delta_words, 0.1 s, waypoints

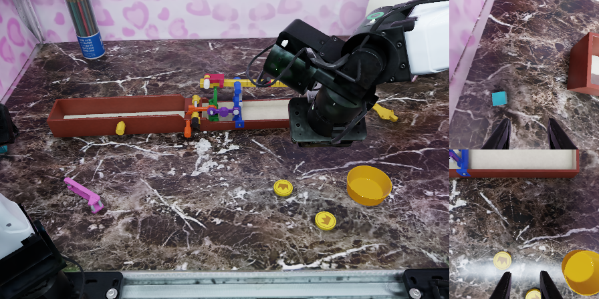R 136 425 434, -1 89 46, 100 0 2, 26. L -426 477 509, -6 78 63, 97 -10 22, 38. Camera 540, -2 72 70, 100 2 0

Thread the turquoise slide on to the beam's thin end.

R right 3 up 4 away 1 tipaway 2 open 1 L left 28 down 7 near 3 ccw 5 tipleft 5 open 1
